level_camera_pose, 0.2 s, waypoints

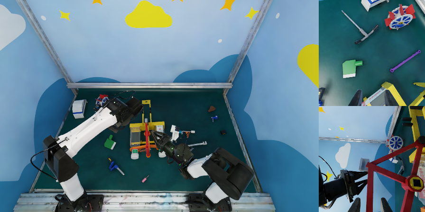R -27 691 374, -74 -9 67, -5 100 8, 25. L -235 655 425, -49 76 42, 46 -19 87, 29. Camera 871, 0 78 63, 100 0 0
R493673344426491567495600508025 L441664356451576542546481587029

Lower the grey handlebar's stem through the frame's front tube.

R493673344427490567495600508025 L435664361459584536536479591028
